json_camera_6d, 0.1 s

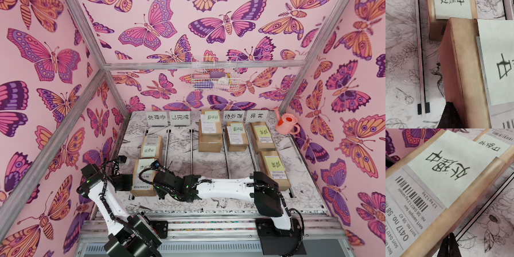R -162 244 750, -62 7 78, 67 -46 58, 0. L -285 238 760, 27 10 96, 96 -8 -26, 0. Camera 887, -1 -62 -78
{"right": {"position": [-0.162, 0.244, 0.750], "rotation": [-0.399, -0.886, -0.235, 0.674, -0.457, 0.580], "gripper": 0.000}, "left": {"position": [-0.285, 0.238, 0.760], "rotation": [-0.046, -0.992, 0.120, 0.963, -0.076, -0.258], "gripper": 0.000}}

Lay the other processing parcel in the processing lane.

{"right": {"position": [-0.196, 0.240, 0.734], "rotation": [-0.288, -0.910, -0.297, 0.627, -0.414, 0.660], "gripper": 0.000}, "left": {"position": [-0.266, 0.249, 0.771], "rotation": [-0.061, -0.995, 0.075, 0.917, -0.086, -0.389], "gripper": 0.000}}
